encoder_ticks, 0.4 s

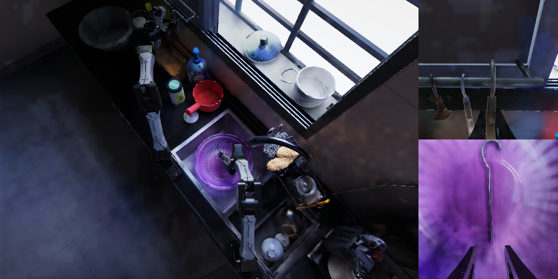R joints 51 152 105 -38 -7 -49, 285 82 -136, -4 14 -99, 98 18 -2, 36. L joints 58 133 129 5 57 0, 447 757 353, 100 1 0, 1 -100 1, 12. Camera 18 -33 1101, 21 26 -94, 77 -64 0
2633,3780,3239,1621,1968,1493,36,2709,3567,3515,2103,2698,2043,12

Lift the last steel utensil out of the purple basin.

2637,3849,3272,1662,1963,1483,36,2685,3610,3559,2089,2673,2040,6
